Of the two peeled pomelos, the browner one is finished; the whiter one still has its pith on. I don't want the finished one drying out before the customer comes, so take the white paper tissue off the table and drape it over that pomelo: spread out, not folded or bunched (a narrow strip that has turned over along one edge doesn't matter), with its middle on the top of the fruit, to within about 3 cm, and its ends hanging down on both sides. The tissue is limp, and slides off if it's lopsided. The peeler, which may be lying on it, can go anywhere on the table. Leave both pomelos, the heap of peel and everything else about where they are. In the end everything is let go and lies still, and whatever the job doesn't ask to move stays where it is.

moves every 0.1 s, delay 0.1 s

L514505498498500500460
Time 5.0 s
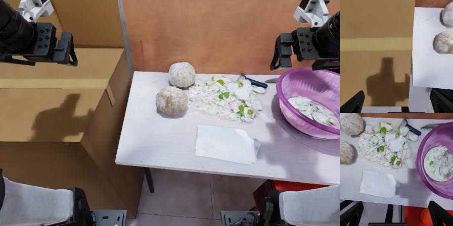C551 R574567335500590543600500501095 L436564336498588548600503499095

L528510495497501500460
L539514493496501500468
L539514490496498500489
L536511490497496500494
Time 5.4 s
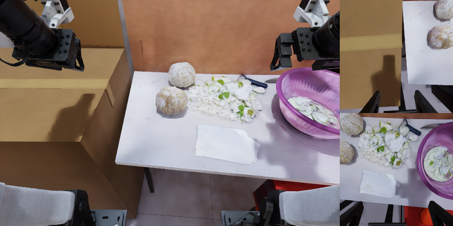C551 R574567335500590543600500501095 L446568335501590544600503493048

L535511491497494500500
L534512491496494500500
L534513491496494500500
L534515492495494500500
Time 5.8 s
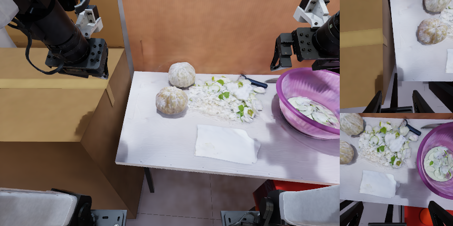C551 R574567335500590543600500501095 L463571332502591541599503490045

L534518493494494501500
L535519493494494501500
L534519493494494501500
L534519493495494501500
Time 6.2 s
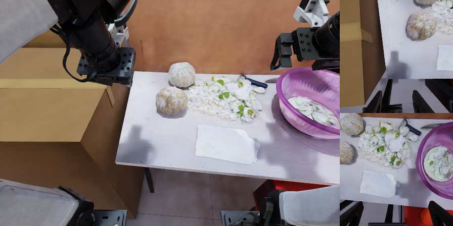C551 R574567335500590543600500501095 L476576330502593536599502489045

L534519494495494501500
L535520494495495502500
L534521495494495502500
L534521497494496501500
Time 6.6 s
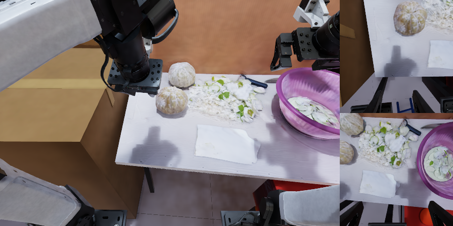C551 R574567335500590543600500501095 L490583327501596530599502488045

L534520498495496501500
L535519499496497500500
L536520499496498499500
L535522499495498499500
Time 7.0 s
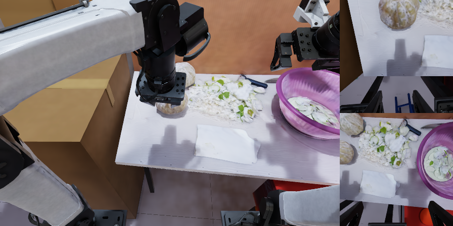C551 R574567335500590543600500501095 L500590327500597524599503488045

L534525500496497499500
L534528501498497499500
L533529502
L530533503
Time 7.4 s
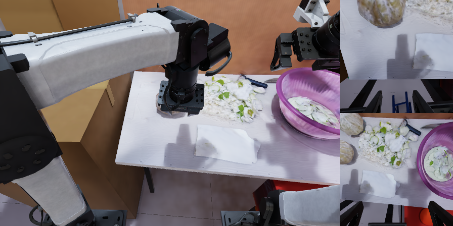C551 R574567335500590543600500501095 L512600327500598521599502488045

L526537503
L523541504
L520543505
L518544506
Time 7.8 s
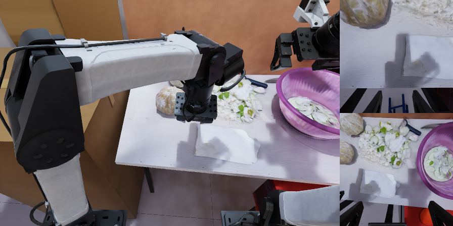C551 R574567335500590543600500501095 L521612328501598521599501489045

L515543506
L510532505
L507528504
L504524504
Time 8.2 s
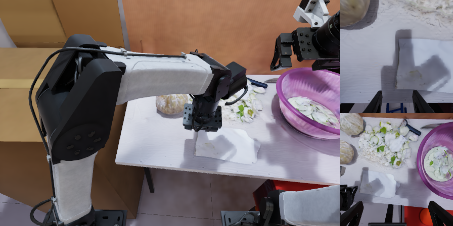C551 R574567335500590543600500501095 L525621330501598521599501490045

L502525503
L500524501499499503500
L499521500499499503500
L498518500499499503500
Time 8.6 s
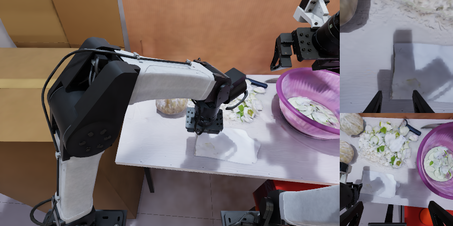C551 R574567335500590543600500501095 L528627332503597522599500490045

L498517500498499503500
L497517499498499504500
L496518498498499504500
L496516498498500504500
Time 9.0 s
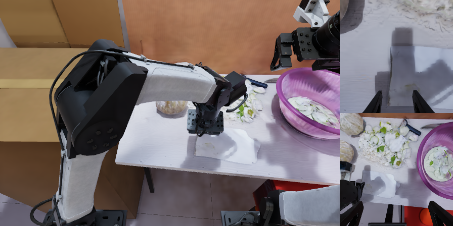C551 R574567335500590543600500501095 L529630333503597522599499490045

L495513498498499504500
L494511497498499504500
L493510496498499504500
L493508496498499504500
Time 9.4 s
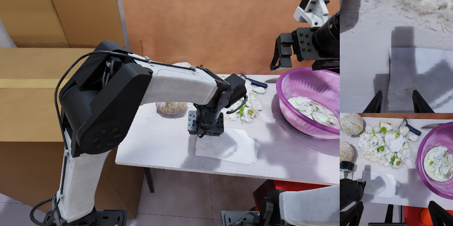C551 R574567335500590543600500501095 L530631333503597523599499490045

L492508496498499504500
L492508495498499504500
L492508496498500504500
L494506497498500503500
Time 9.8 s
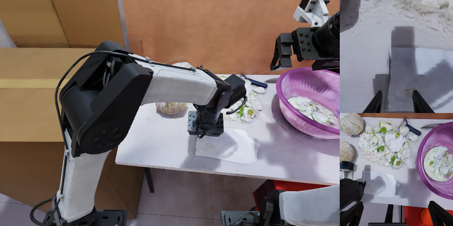C551 R574567335500590543600500501095 L529632333503597522600499490045

L496503498
L497501499
L498500499
hold
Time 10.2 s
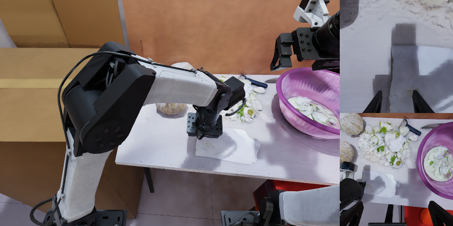C551 R574567335500590543600500501095 L528634332501598521600501490045

hold
hold
hold
hold
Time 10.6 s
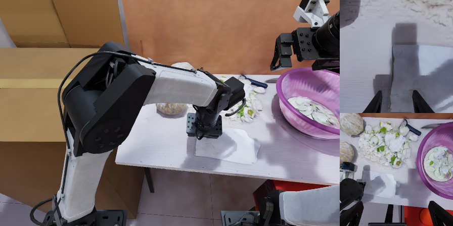C551 R574567335500590543600500501095 L528634332500598520600502490045

L501505500
L502509500
L502511500501501500500
L503511502
L504510503
L506507503
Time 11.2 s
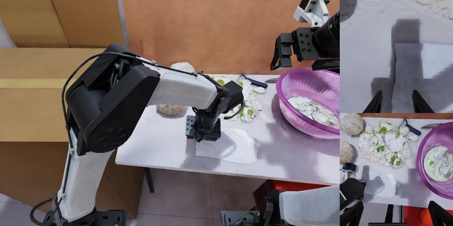C551 R574567335500590543600500501095 L527637332499598520599503490045

L505508503
L505508503
L504507504
L504505503
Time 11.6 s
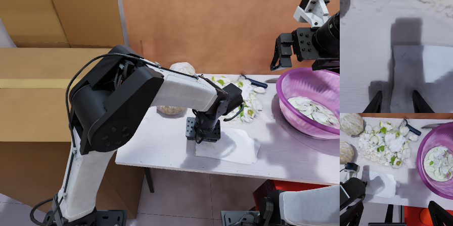C551 R574567335500590543600500501095 L528639332499598520599503490045

L503503503
L503503502
L502503502
L502503502
L502503502
L502503501
L502503501
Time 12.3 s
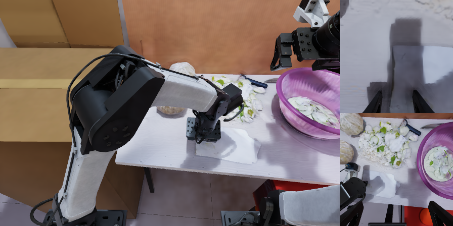C551 R574567335500590543600500501095 L528639332500598521600502490045

L501503500
L500503500
L499503499
L499503499499500501460
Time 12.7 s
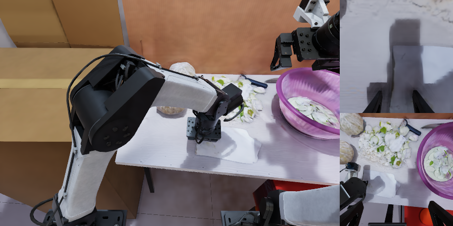C551 R574567335500590543600500501095 L529639333501598522599502490045

L499502499499500501460
L497502498498500502477
L498502495497500501493
L498502495497500501493
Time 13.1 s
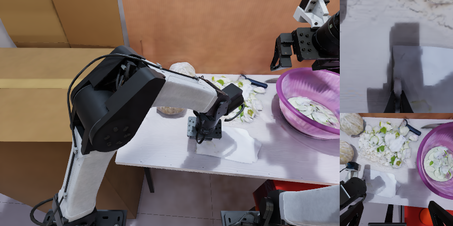C551 R574567335500590543600500501095 L529639334501597524599501490008

L498502495497500501493
L498502496
L498502496
L498502496
L498502496
L498502496
L498502496
L498502497
L497502497
L493485508498507501493
L490467519498514501493
L487451529499520501493
L489437538501522499493
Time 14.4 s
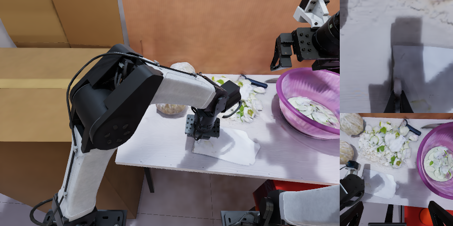C551 R574567335500590543600500501095 L527637335500598519598503483008

L491430539502525497493
L490428536502527497493
L484435535502527498493
L478443534501527498493
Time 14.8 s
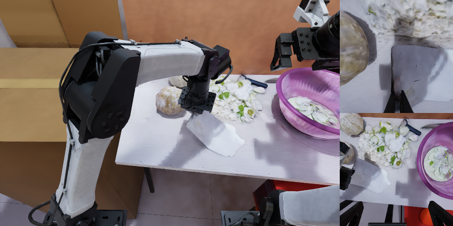C551 R574567335500590543600500501095 L524620349506598519593501463008

L472460531499520497493
L469473529496514494493
L474480522496509493493
L476483522497507491493
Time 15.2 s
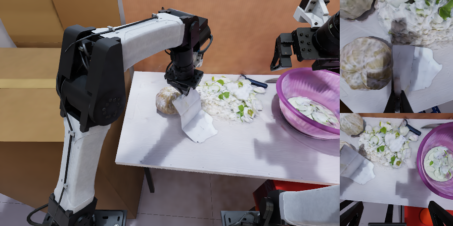C551 R574567335500590543600500501095 L514611360511598514586498449008

L477483524498505490493
L480483523499504489493
L477486527499503488493
L475489526499503487493
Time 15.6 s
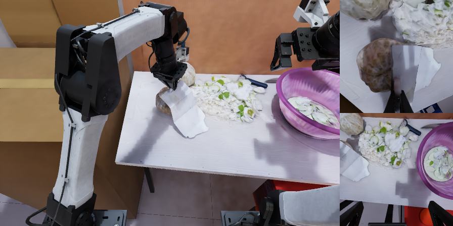C551 R574567335500590543600500501095 L504612367517598507585489448008

L479489524499503488493
L479495524500503489493
L480499524501503490493
L488496518503503492493
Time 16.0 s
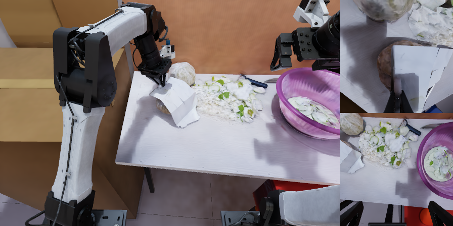C551 R574567335500590543600500501095 L494616375526596501583478449008

L489499517504503494493
L492499517506503495493
L493500518506502495493
L495497517507501496493
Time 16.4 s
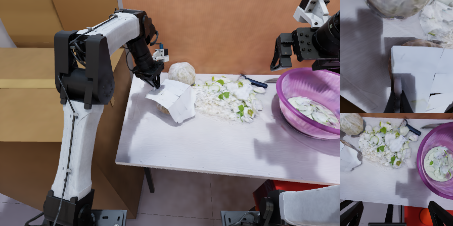C551 R574567335500590543600500501095 L489621377528596498582475449008

L495498516507500496493
L498497514507501497493
L498498513506501497493
L498498514506500497493
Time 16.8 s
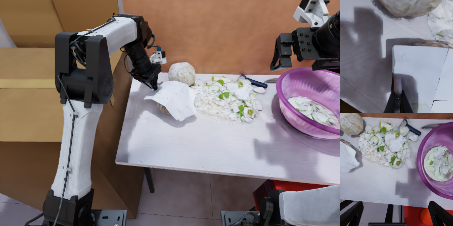C551 R574567335500590543600500501095 L488623379529596499582475448008

L497498513506500497493
L497498513505500497493
L497498512505500497493
L498497513506500497493
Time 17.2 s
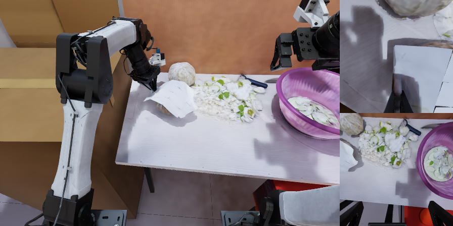C551 R574567335500590543600500501095 L487627379529596499582475448008

L499493512506500497493
L500490511506500497493
L501489510506500497493
L501489510506499497493
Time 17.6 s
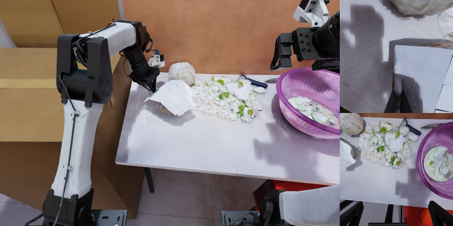C551 R574567335500590543600500501095 L486628380529596499581475448008

L501489509505499497493
L500489508505499497493
L501488506504500498493
L501489504503500498493
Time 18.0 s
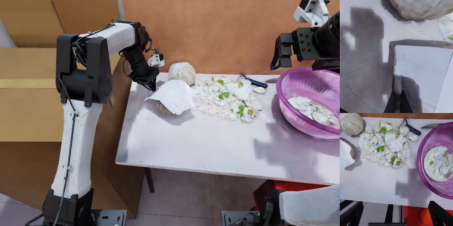C551 R574567335500590543600500501095 L486628382530595501581475448008

L501490502
L501490502
L501490502
L500491502
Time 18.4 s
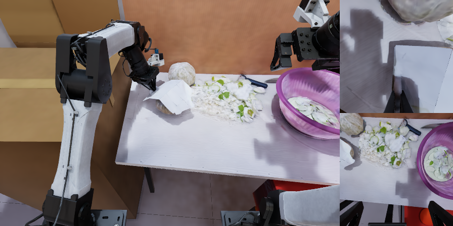C551 R574567335500590543600500501095 L486628382531595501581474448008

L500491502
L500494502
L500497501
hold
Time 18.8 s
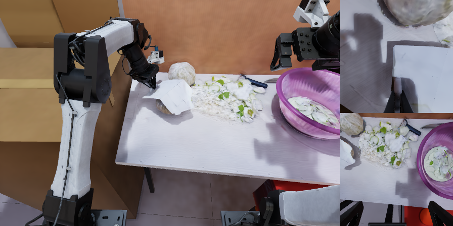C551 R574567335500590543600500501095 L486626383532595503581475447008

hold
hold
L499500499500500501540
L499499499500500501540
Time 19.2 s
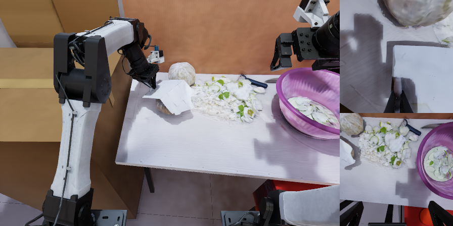C551 R574567335500590543600500501095 L486626383532595504581475447013

L497493499500500501540
L495488499500500501534
L492475498500500500528
L489466495499500501511
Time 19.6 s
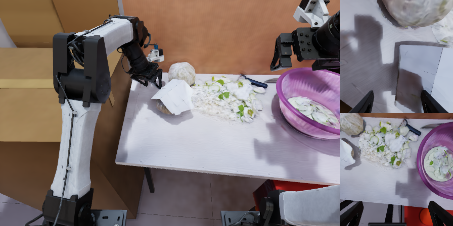C551 R574567335500590543600500501095 L486623383532595504581475447074

L489455488
L490450480
L495453467496501501500
L499456459495501501500
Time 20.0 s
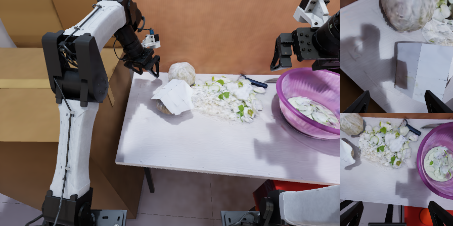C551 R574567335500590543600500501095 L483606382532594508581477446079

L501473466495500501500
L502491478495500501500
L502509488493500501500
L503518493492500502500
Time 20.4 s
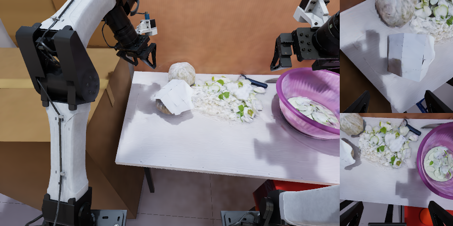C551 R574567335500590543600500501095 L482594375533594510581477446079

L504518494493500502500
L504518496494500501500
L503517498495500501500
L501515499496499501500
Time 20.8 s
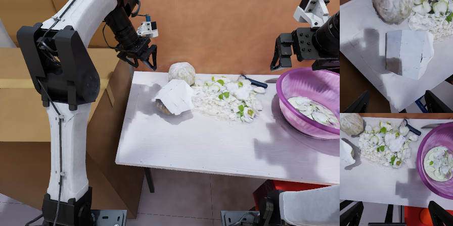C551 R574567335500590543600500501095 L483596373532595506581476446079

L501510502
L500505502
L500501503
L500499502
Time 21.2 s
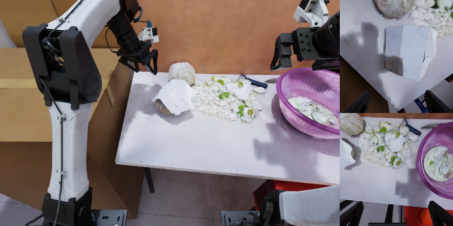C551 R574567335500590543600500501095 L483599373532595503581474448079

L500499502
hold
hold
hold
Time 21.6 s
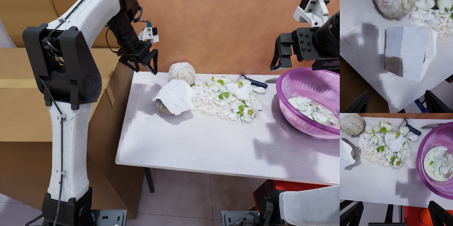C551 R574567335500590543600500501095 L483599373532595503581475447079

hold
hold
hold
hold
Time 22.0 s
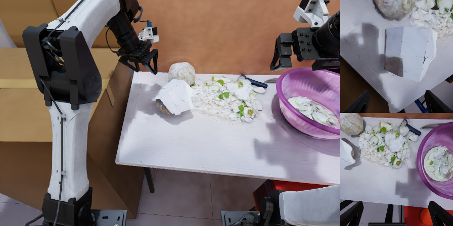C551 R574567335500590543600500501095 L483599373532595503581475447079

hold
hold
hold
hold
